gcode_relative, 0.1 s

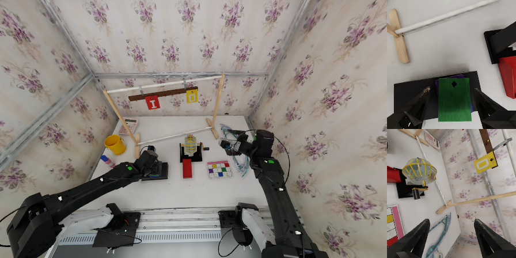R 317 -239 275, 76 54 -37, 55 -24 80, 79. L 259 163 95, 57 -4 -82, -9 -100 -1, 79. Camera -56 -60 791, 64 -2 -77, -2 -100 1

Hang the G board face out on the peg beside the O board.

T1 G91 G1 X0.0 Y0.0 Z0.0 A0.0 B0.0 C0.0 S79.6
T2 G91 G1 X0.6 Y-0.2 Z-2.4 A0.0 B0.1 C0.2 S79.6
